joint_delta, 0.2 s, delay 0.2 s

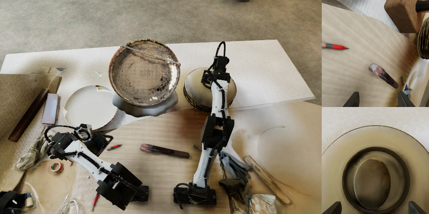R joints -9 126 123 -47 4 5, 569 -260 197, 62 -17 -77, -26 -96 0, 79. L joints 59 73 61 -84 43 19, 189 251 187, 55 -41 -72, 45 -58 68, 45. Camera -102 7 986, 52 1 -85, 5 -100 1

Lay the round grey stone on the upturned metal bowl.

R511359400441504504501 L500500500500500500501
